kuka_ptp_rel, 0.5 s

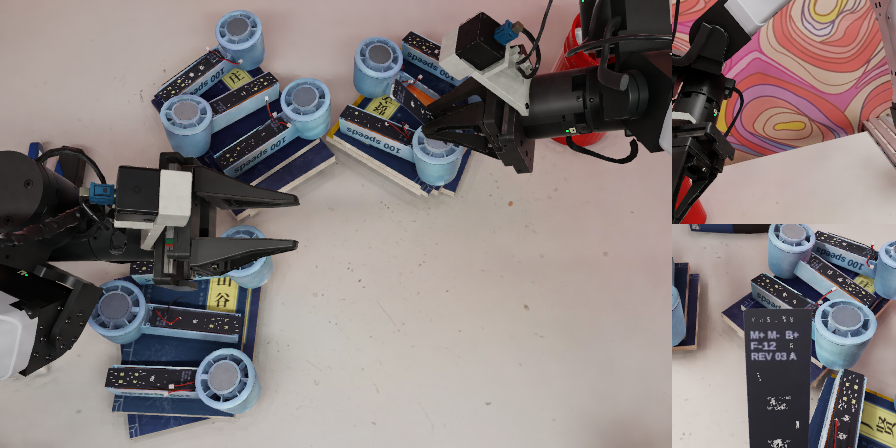R joints 9 95 72 -33 -53 -55, 365 -113 193, 21 84 -50, 98 -20 7, 19. L joints -25 81 30 64 66 3, 221 32 262, -4 -99 10, -96 1 -27, 31. Camera -2 -3 711, 44 -2 -90, -2 -100 1

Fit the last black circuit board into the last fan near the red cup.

R: PTP_REL {A1 -1.35, A2 11.55, A3 21.42, A4 -15.31, A5 16.65, A6 2.43}
R: GRIP(0.0)
L: PTP_REL {A1 -0.86, A2 -3.47, A3 2.30, A4 -6.36, A5 -0.89, A6 0.35}
L: GRIP(31.3)
